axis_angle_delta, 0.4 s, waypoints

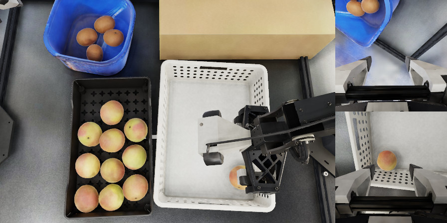R -67 -160 134, -12 9 -99, 99 -4 -13, 60. L 246 324 182, 43 -25 -87, -34 85 -41, 61. Camera -127 -1 691, 28 -3 -96, -1 -100 2

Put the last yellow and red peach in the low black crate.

right position: -1.6 -2.7 -2.4; rotation: -0.90 0.13 0.41 3.3; gripper: 6.1
left position: 0.0 0.0 0.0; gripper: 6.0
